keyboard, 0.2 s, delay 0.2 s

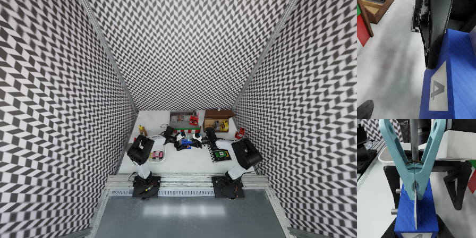R 94 781 379, -96 29 0, 1 3 100, 34. L 43 822 400, 86 51 2, 13 -17 -98, 104. Camera 896, -1 77 63, 100 1 0

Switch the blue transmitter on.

R> x34 L> d1 r1
